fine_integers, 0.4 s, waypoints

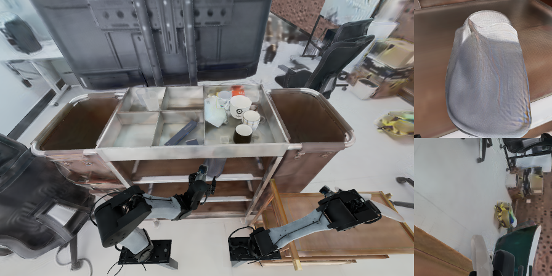R 236 -739 107, 80 -43 -42, 27 -36 89, 13. L 297 -33 211, 87 -32 -38, -35 -94 0, 85. Camera -107 -41 958, 66 0 -75, -2 -100 -2
23561,-73925,10699,18971,8995,7961,1293,29702,-3334,21111,24227,-4356,16204,8482

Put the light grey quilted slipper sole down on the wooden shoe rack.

23331,-76335,6238,18525,8657,8328,0,29692,-3335,21103,24235,-4361,16196,8492
